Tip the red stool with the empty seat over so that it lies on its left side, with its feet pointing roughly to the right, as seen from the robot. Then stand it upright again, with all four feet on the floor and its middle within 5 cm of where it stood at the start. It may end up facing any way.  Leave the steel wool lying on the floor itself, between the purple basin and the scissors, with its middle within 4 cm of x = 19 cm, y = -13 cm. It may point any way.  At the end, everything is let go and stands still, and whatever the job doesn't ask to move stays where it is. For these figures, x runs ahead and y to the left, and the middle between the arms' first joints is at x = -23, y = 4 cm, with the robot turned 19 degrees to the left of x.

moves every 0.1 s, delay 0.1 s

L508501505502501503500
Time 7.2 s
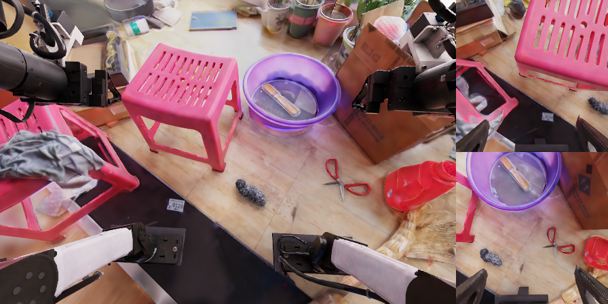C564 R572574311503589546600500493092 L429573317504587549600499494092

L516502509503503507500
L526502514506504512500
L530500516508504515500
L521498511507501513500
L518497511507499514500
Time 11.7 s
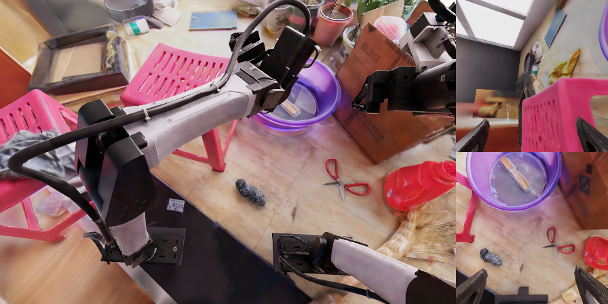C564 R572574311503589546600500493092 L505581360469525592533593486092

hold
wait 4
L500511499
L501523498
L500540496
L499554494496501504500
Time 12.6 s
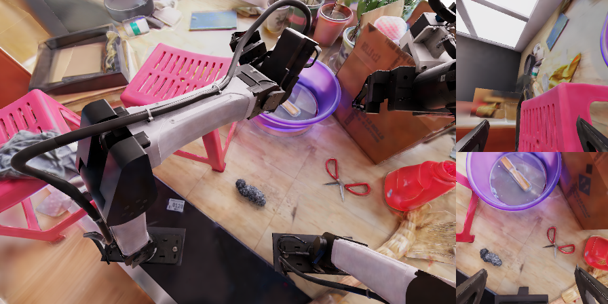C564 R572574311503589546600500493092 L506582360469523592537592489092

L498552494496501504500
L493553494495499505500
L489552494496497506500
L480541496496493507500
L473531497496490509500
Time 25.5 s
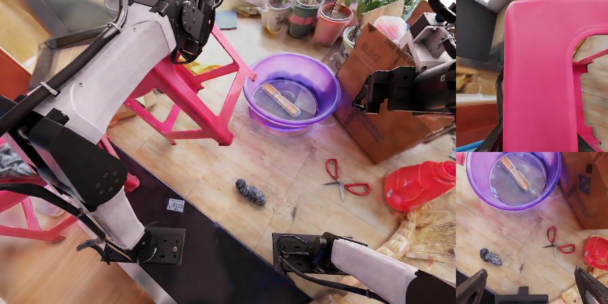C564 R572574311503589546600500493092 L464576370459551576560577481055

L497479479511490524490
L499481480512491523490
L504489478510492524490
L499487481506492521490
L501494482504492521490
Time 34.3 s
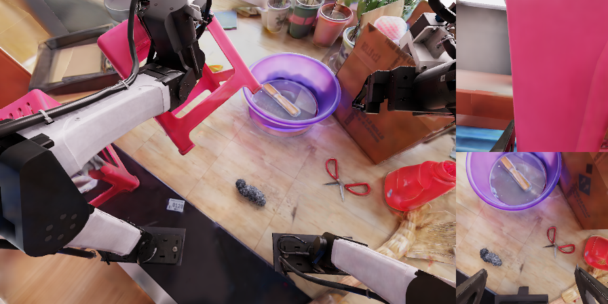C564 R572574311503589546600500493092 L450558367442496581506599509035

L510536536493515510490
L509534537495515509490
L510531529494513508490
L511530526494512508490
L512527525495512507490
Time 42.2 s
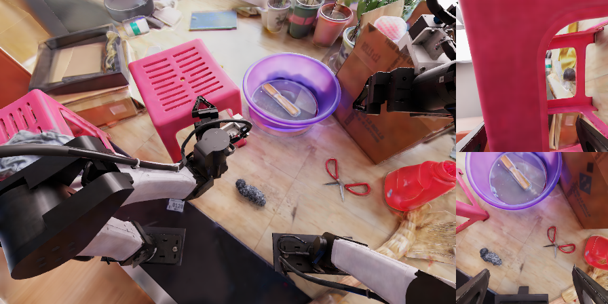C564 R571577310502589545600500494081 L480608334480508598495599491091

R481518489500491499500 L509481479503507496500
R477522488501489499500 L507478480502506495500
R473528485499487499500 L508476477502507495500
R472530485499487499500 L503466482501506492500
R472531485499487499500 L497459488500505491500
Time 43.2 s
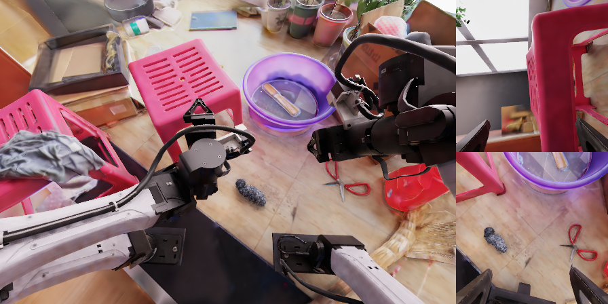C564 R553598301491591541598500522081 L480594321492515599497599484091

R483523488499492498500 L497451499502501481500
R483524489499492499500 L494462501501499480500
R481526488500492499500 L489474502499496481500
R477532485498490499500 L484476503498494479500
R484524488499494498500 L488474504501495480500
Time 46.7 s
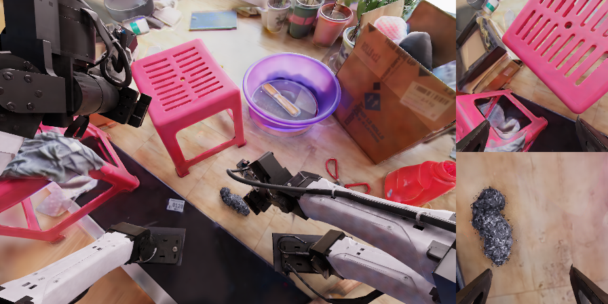C564 R518653287478595524570499571081 L440576321485574566588540474091

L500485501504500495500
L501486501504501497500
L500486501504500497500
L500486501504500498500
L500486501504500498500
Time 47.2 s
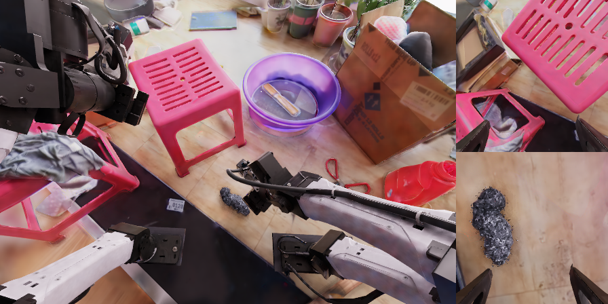C564 R518653287478595523570499571081 L440575321487575565589537475091

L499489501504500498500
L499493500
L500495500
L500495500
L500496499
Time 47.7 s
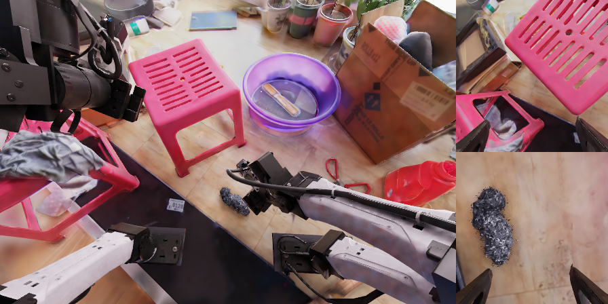C564 R518653287478595523570499571081 L440573321488573567590536476091

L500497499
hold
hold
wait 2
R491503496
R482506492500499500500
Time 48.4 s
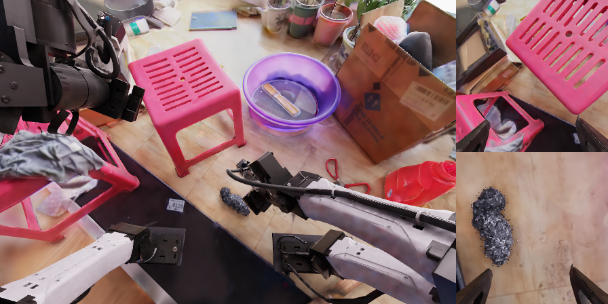C564 R517653287477595523570499572081 L440572321489573568590536476091

R474510488499499500500
R470512488500500499500
R478508494
R479509501502504499500
R476510508504505501500
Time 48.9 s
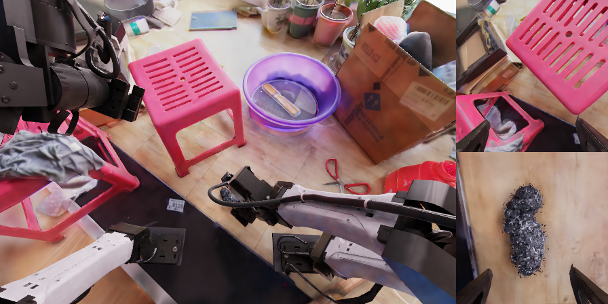C564 R507660279476595518564501577081 L440572321489573568590536476091

R477516511503504501500
R482519513503504500500
R487517515503504500500
R489515514503503500500
R490510514504503500500
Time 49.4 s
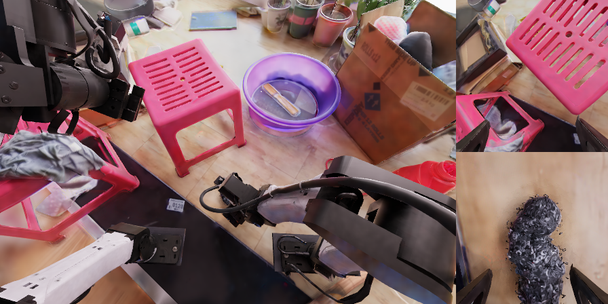C564 R501669280476595518565502576081 L440572321489573568590536476091

R491507514504503500500
R492501513504502500460
R492497512504502501460
R492495512504502501460
R493495512504502501460
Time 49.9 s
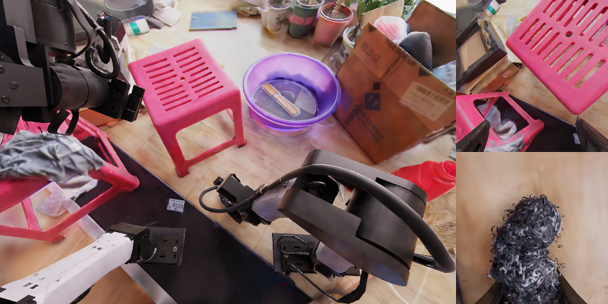C564 R500673281477596518565501576038 L440572321489573568590536476091

R493495512504502501467
R493496511503502501467
R495496509503502500467
R505492510502506500490
R514488511501509500490
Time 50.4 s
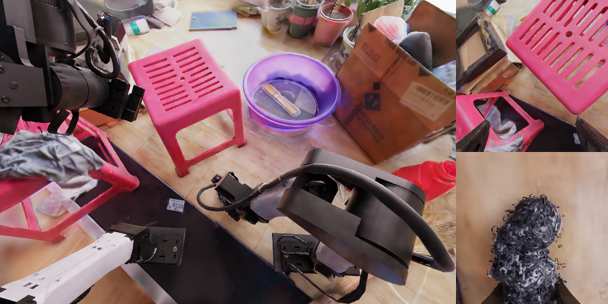C564 R499672283476595521566500575034 L440572321489573568590536476091

R524478514500514500490
R530468519502518501490
R522475515502513502490
R513487507502507502490
R509498498
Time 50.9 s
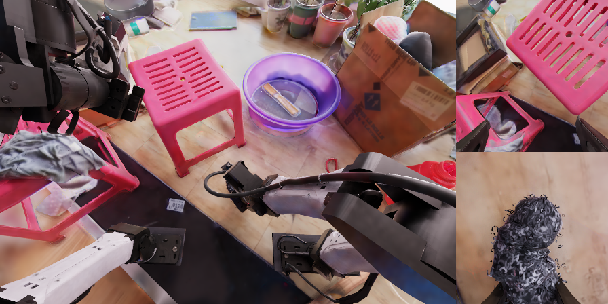C564 R505664289480594526577499564034 L440572321489573568590536476091

R508499496
R509499496
R508499496
R507500496
R504500497
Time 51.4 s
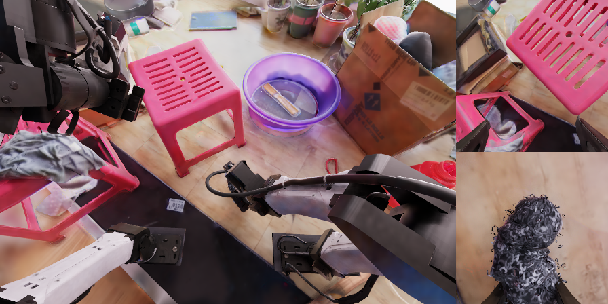C564 R507663289480594526578499563034 L440572321489573568590536476091

R503500499
hold
hold
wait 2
R506500502500504500490
R511500505500508500490
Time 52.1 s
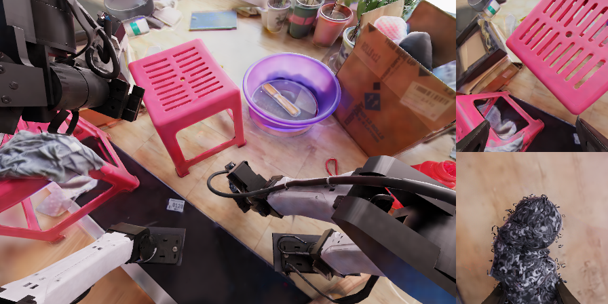C564 R508663288481595526579499562034 L440572321489573568590536476091

R520500510500514500490
R525500513500518500490
R530500516500521500490
R532500517500522500490
R533500517500523499490
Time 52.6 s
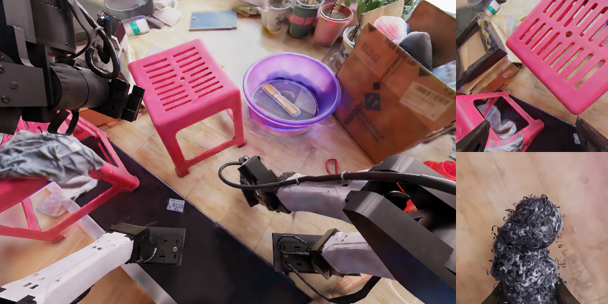C564 R517663293486595529590500544034 L440572321489573568590536476091

R533500517500523499490
R533499517501524499490
R533499517501524500490
R533499518501524500490
R534499518501524500490
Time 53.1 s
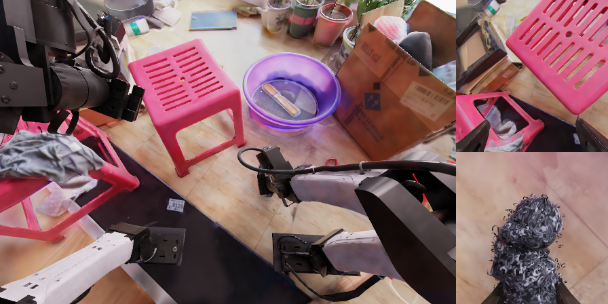C564 R532663300497595531599499513034 L440572321489573568590536476091

R534499519501524499490
R534499521501523499490
R534499524501523499490
R535500527501523499490
R537501527501523499490
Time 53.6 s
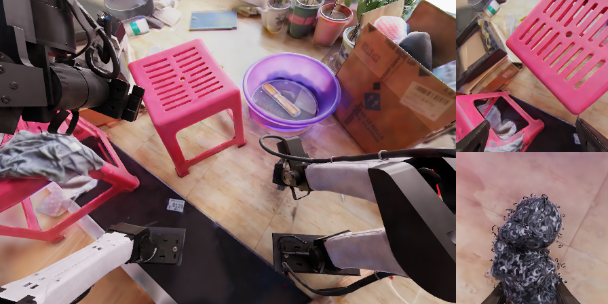C564 R549663306508595530597499476034 L440572321489572568590536476091

R538502526501524499490
R538504526501522499490
R537506526501520499490
R532507524500516499490
R526509522501511499490
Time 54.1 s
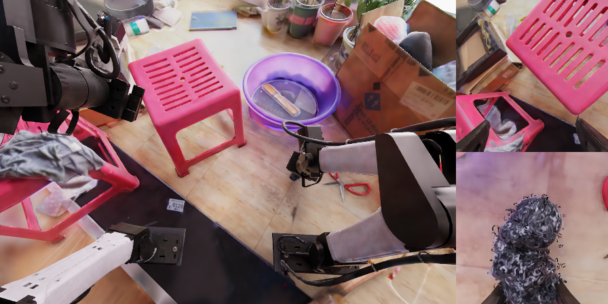C564 R563665313516595527587499451034 L440572321489572568590536476091

R520510521501507499490
R517511519501504499490
R514509519501503499490
R511507517
R509506517
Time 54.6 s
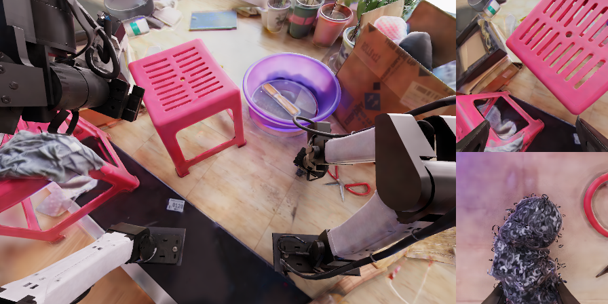C564 R571668316519595524581498441034 L440572321489572568590536476091

R508506516502500499490
R508506516
R508507515
R507507515501499499490
R505505514
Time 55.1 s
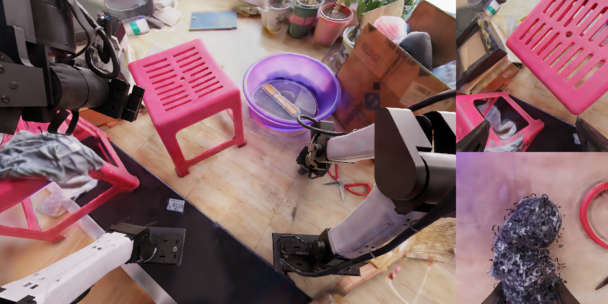C564 R574670318520595524579498439034 L440572321489572568590536476091

R503503513
R502502512501498499533
R501503512501498499533
R501503511501498499525
R501503511
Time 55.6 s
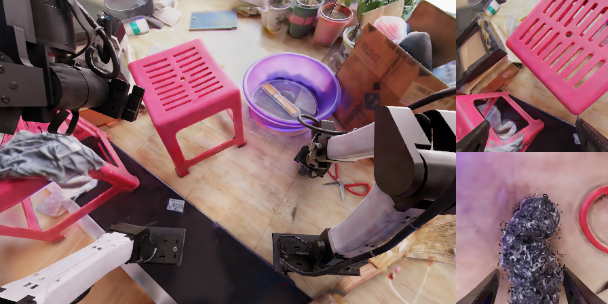C564 R574671319520595524579498439065 L440572321489572568590536476091

R501502508
R500502504
R500501502
hold
hold
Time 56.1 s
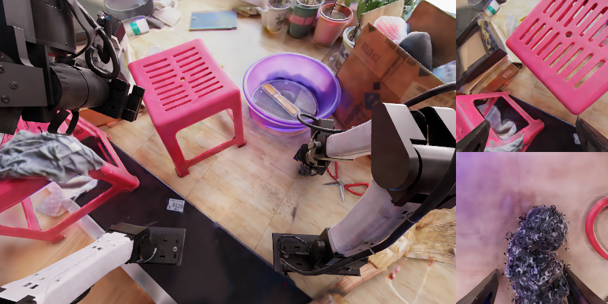C564 R575671321520595525580498440065 L440572321489572568590536476091

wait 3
R498489497
R496478494
R495457491
R493439493504501500500
R493429495506501500500
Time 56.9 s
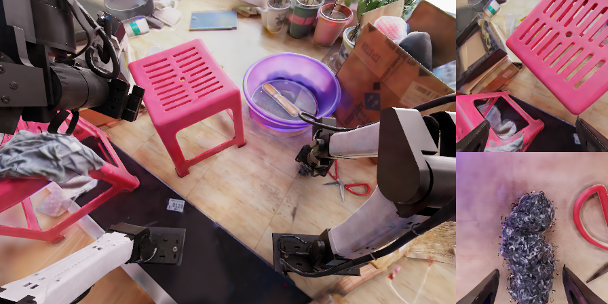C564 R574665317520596520580495441065 L440572321489572568590536476091

R495427496507501500500
R497448501507501500500
R497471505506501500500
R497490502
R497495498
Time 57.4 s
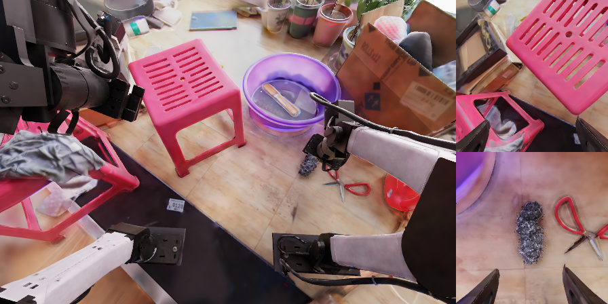C564 R573646316521595524581498441065 L440572321489572568590536476091

R497495499
R497495499
R498494501
R499494501
R499495502
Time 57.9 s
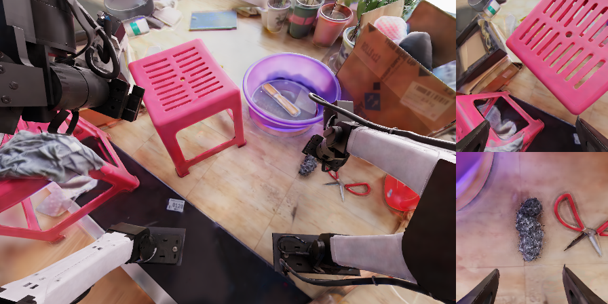C564 R573645315520595523580498440065 L440572321489572568590536476091

R499497501
hold
hold
hold
hold
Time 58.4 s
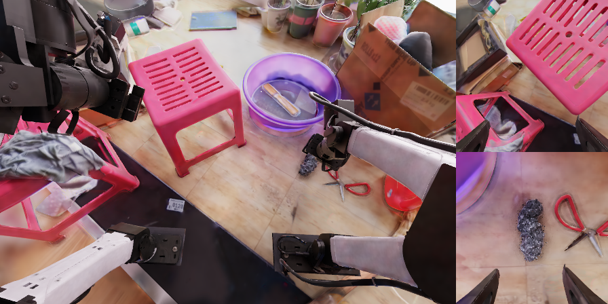C564 R572644315520595525580498440065 L440572321489572568590536476091

hold
hold
hold
hold
hold
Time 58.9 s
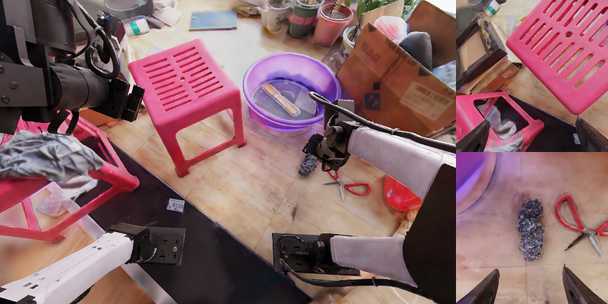C564 R572644315520595525580498440065 L440572321489572568590536476091

hold
hold
hold
hold
hold
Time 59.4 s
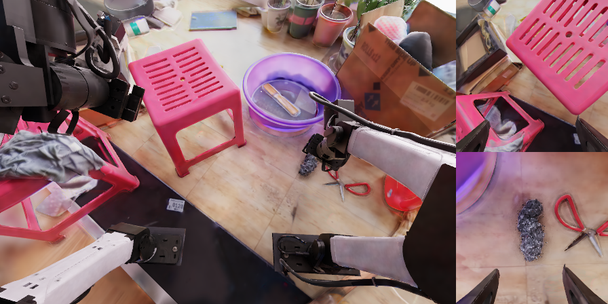C564 R572644315520595525580498440065 L440572321489572568590536476091

done
